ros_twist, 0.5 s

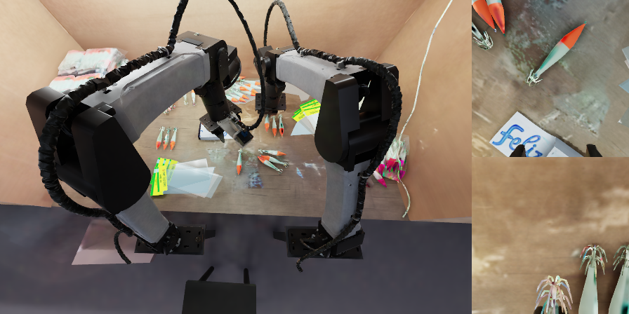R 432 -86 48, 11 -1 -99, -3 -100 1, 10. L 294 54 131, -13 -15 -98, -66 75 -2, 40. Camera 29 6 568, 40 4 -91, 2 -100 -4

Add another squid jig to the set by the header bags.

right_twist: {linear: {x: -0.003, y: -0.002, z: -0.001}, angular: {x: -0.01, y: 0.02, z: 0.00}}
right_gripper: {position: 0.000}
left_twist: {linear: {x: 0.001, y: 0.000, z: -0.005}, angular: {x: 0.00, y: 0.01, z: 0.01}}
left_gripper: {position: 0.041}
